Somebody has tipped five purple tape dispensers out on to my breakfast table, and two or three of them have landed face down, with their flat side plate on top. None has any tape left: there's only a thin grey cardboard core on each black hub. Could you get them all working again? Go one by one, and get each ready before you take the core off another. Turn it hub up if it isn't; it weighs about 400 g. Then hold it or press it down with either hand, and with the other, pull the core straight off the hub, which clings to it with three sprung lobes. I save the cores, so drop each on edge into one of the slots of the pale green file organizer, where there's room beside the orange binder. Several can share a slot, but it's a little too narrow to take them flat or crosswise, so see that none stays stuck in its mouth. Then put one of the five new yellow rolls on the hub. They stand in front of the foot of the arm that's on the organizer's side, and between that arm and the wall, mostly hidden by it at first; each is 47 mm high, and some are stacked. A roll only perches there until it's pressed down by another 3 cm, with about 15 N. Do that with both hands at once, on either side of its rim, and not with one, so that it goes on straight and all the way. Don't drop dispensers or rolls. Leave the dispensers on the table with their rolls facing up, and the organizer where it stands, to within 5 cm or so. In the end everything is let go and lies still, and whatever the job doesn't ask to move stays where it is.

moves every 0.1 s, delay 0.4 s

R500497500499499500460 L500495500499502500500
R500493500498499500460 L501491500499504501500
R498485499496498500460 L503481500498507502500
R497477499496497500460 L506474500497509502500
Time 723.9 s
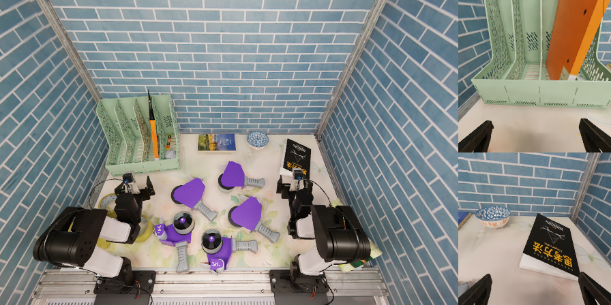C550 R572689378511517598599490491092 L406690374476515596597503524091

R494473498493495500460 L517469499494515504500
R491476494488494500477 L528468498491519505500
R485480487483492500495 L543477490486524507500
R481484481480491500500 L555486483482527509500
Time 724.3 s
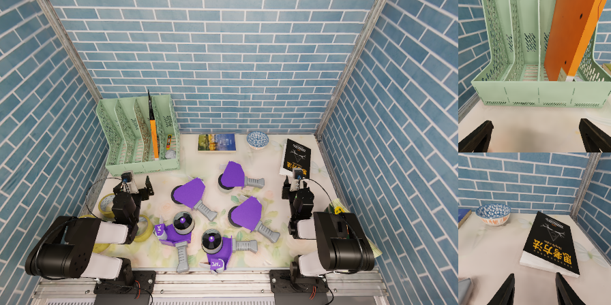C550 R572685377510519598599490492023 L407685373480516597598503520091

R474489472476490500500 L564498475480530510500
R468493466473489500500 L566504470479530510500
R460496456471488500500 L563509465480529510500
R458498448469488500500 L560509461482529510500
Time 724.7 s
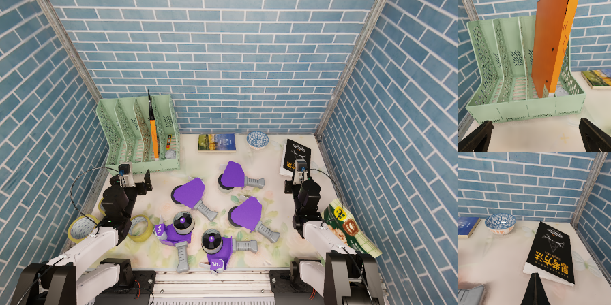C550 R570672376506524597599490497000 L417670372499517598600508500091

R455504439467488500500 L557508458484528510500
R458508434466490499500 L555506456486528510500
R460515431466492498500 L552505453487528509500
R463519431466493498500 L549505452489527508500
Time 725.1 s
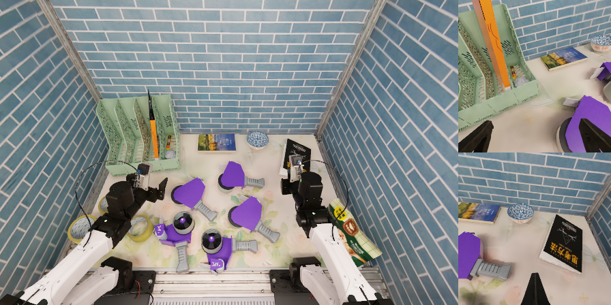C550 R556665366491543590598491515000 L438670362528535590593513466091

R466524434467495497500 L546507450489527508500
R468526437468496497500 L545508449489527508500
R469531440470496497500 L542512449489527507500
R470532444472496498500 L539515449490526506500
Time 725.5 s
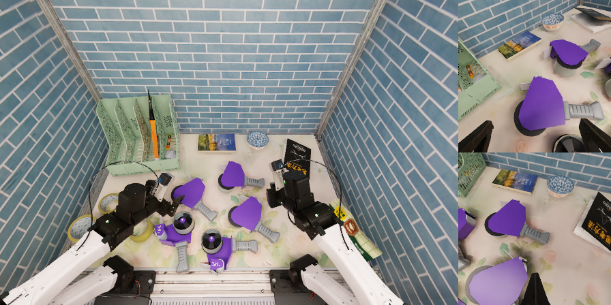C550 R537665347475567569593499535000 L457673348549550571577514437091

R471538450473495499500 L533524450489526506500
R470543454473494501500 L530529452490526506500
R477547463475494501500 L521533463491524504500
R481546471478494502500 L514538471492522504500
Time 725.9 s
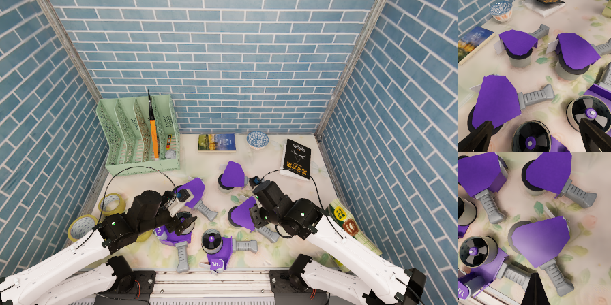C550 R523676328472587541589507546000 L471678331562562547554510416091

R485534483483495504500 L509530483494518501500
R487524490488495505500 L509518491497515499500
R490511495493496505500 L509504497500510496500
R493503496497497504500 L508497499501507495500
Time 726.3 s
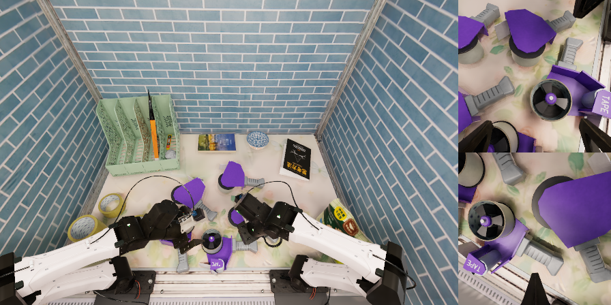C550 R517691316474595515586516549000 L478691318565573523531502405091

R495499497498497503500 L506495499502505496500
R498500497 L504495500501503497500
R500500497 L503496500501502497500
R500500497 L503497500501502497500
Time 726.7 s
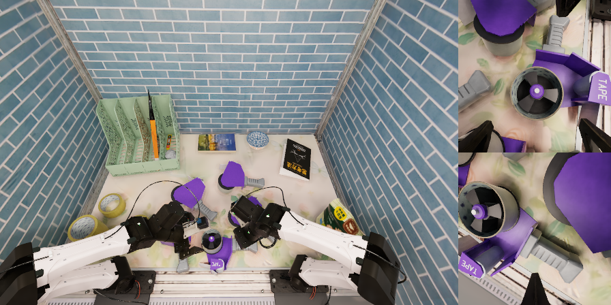C550 R514697314470595505584523549000 L479697316565575513521498402091

R501501498 L502497501
R501501498 L501498501
R501501499
R501501499
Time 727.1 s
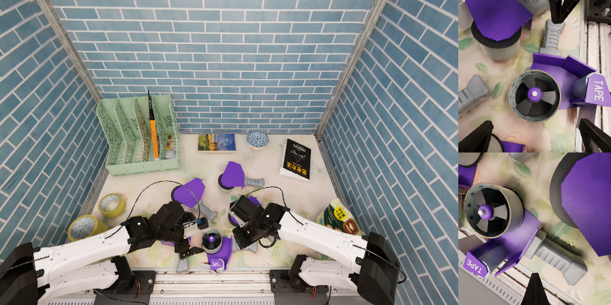C550 R513697314469595504583525550000 L480696316567573512519499402091

hold
hold
hold
R501507500 L505507501
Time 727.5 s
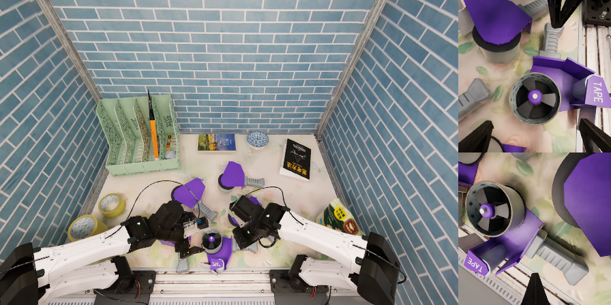C550 R513697314468595504582526550000 L480695316568572512518499402091

R500513500 L510514502
R499523501 L516524504
R496528503 L520530505
R494526505502501502500 L518526505
R492521506503501503500 L515520506502498498500
R490514508504501504500 L516511508503497497500
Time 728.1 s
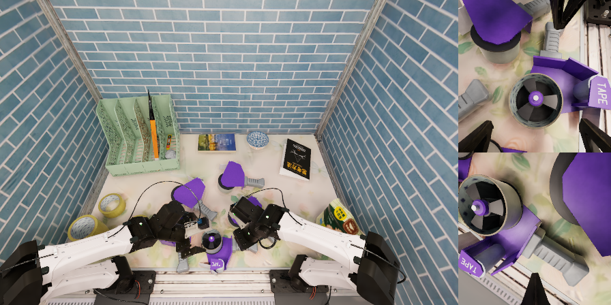C550 R514701313471596502583525550000 L481700316568573511517498402091

R491512507503501504500 L519507507503498497500
R500512503501501500500 L519506506502498498500
R511516496498501494500 L519506506
R522522490496501489500 L515502506501498499500
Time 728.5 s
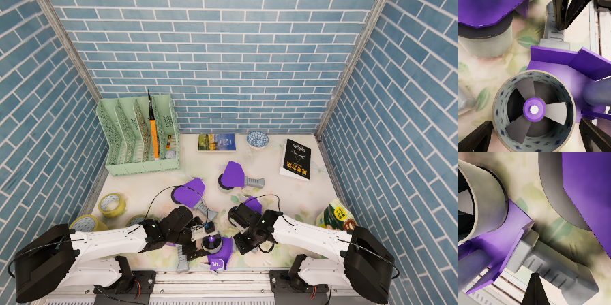C550 R515710312472596501583524550000 L485709317567574510517498401091

R530526485494501485500 L512497506502498498500
R537531480492501482500 L510492506502498498500
R545536476490501479500 L509492506502498498500
R543534478491501479500 L508493505502498498478
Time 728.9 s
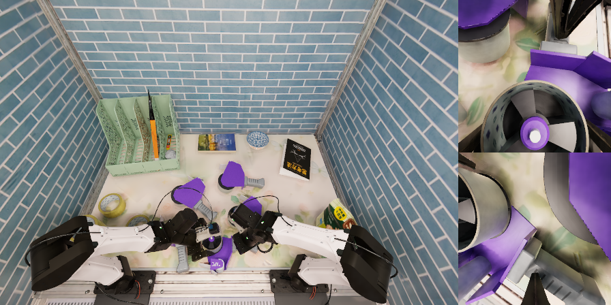C550 R513710313469595503583526550000 L488713317566574510517498401091

R541532479491501480500 L508494504501498499477
R541532479491501480500 L507495503501499499488
R542532479491501480500 L506495503501499499489
R541532479491501480500 L506495503501499499489
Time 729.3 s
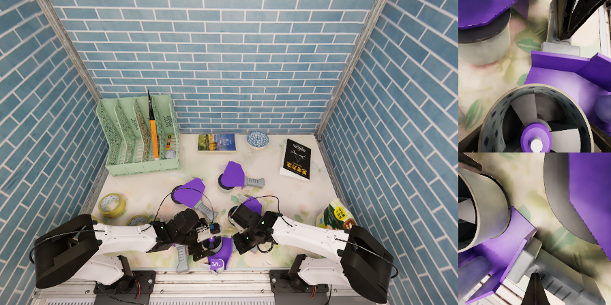C550 R513710313469595503583526550000 L489712318567573511518498402081

R541532479491501480500 L506495503501499498489
R541532479491501480500 L510488505502500496490
R541532478491501480500 L513481507504500493490
R541532478492501480500 L517473509505501490490
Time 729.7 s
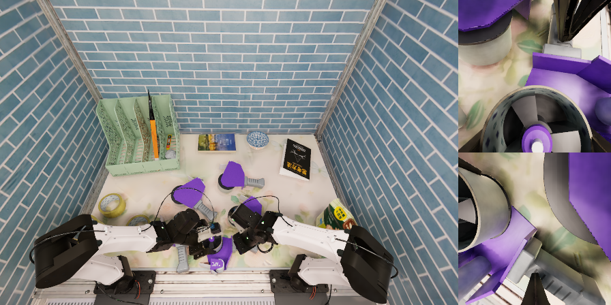C550 R513710313469595503583526550000 L489712318567574511518498402080

R541532479492501480500 L521465511507501487490
R542532479492501480500 L521456510507501487490
R542532480492501480500 L521447510507501487490
R542532480492501480500 L521440510507501487490
R542532479492501480500 L521438510507501487490
R542532479491501479500 L521442510507501486490
R542532479491501479500 L521448509507502486490
R543532479491501479500 L522450509507502485490
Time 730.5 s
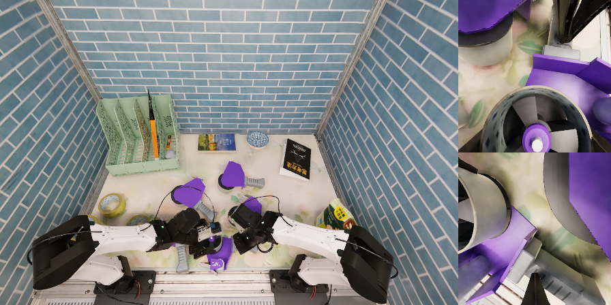C550 R513710313468595502583526550000 L489709318566575511519499402080

R542532479491501479500 L521451509507502485490
R542532478491501479500 L516462506505502489490
R542532478491501479500 L506479500501501495490
R542532478491501479500 L500488497
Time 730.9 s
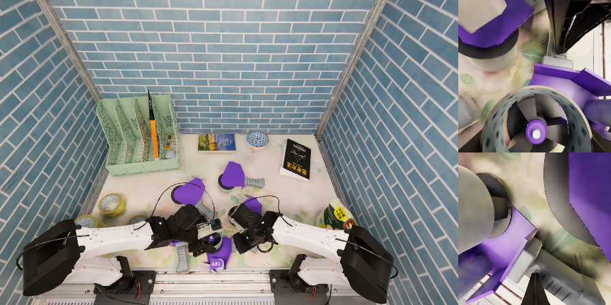C550 R513710313468595503583526550000 L491702319567573513519500402080

R543532479491501479500 L498489496
R543532479491501479500 L498491496
R543532479491501479500 L498494496
R542532478491501479500 L498498496
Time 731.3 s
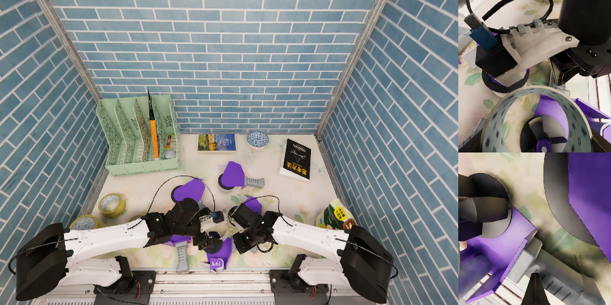C550 R513710313468595503583526550000 L495692322574565517519503402080

R542532478491501479500 L497499495
R542532478491501479500 L498499496
R543532479491501479500 L499498496
R543532479491501479500 L499498498
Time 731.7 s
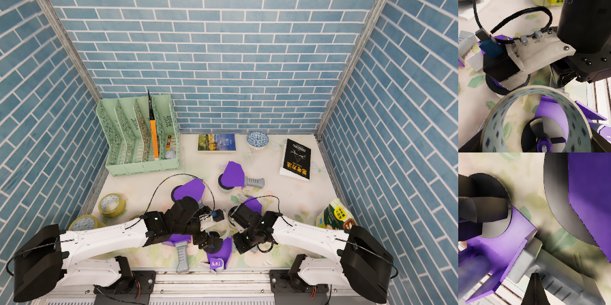C550 R513710313468595503583526550000 L495690322575565517519504402080

R542532478491501479500 L500499499
R542532478491501479500
R542532478491501479500
R543532479491501479500
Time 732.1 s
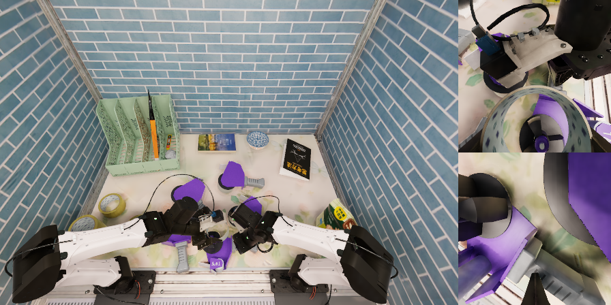C550 R513710313468595503583526550000 L495690321574565515518502402080

R538529481492501481500 L494495501501499502490
R533526484494501483500 L489490502502498504490
R524520488496501488500 L473485506504496509490
R516514493498501492500 L459485510505494513490
R507506498500501496500 L440490516506491519490
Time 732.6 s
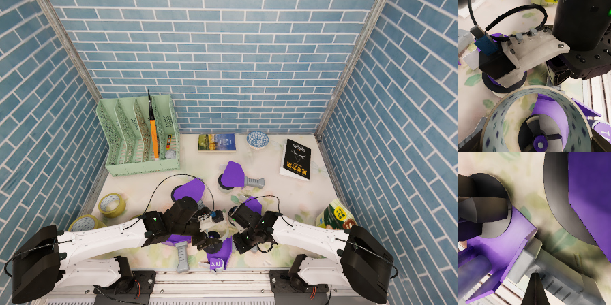C550 R513710313468595503583526550000 L495690320574565515518502402080

R497499504501501501500 L427497520506489524490
R498488502501499499500 L419502522506489528490
R499476502502497498500 L417505522505490529490
R498472501505491496500 L417507523505491530490
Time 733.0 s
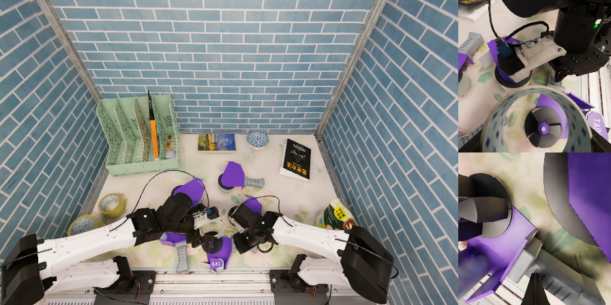C550 R513710313468595503583527550000 L487680323571567521522507403080

R496471501507485496500 L418507522505492530490
R496476497509480494514 L421506524504493530490
R497479496510477493507 L423504526504493529490
R496481496511476492500 L425503530504494529490
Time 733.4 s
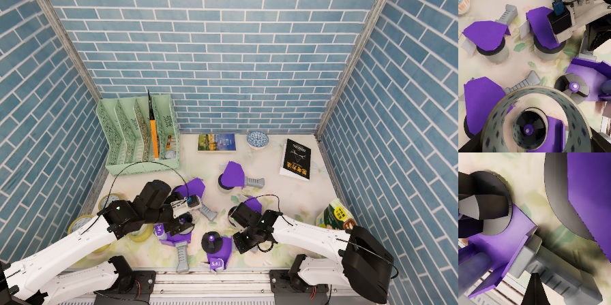C550 R513707314469595502582525552000 L464676333551578537534521408080

R496483497511476492500 L427503532504494528490
R495484496511476491500 L430504535504494528490
R494484496511476492500 L432502538504494527490
R493483496511476492500 L434500543505494527490
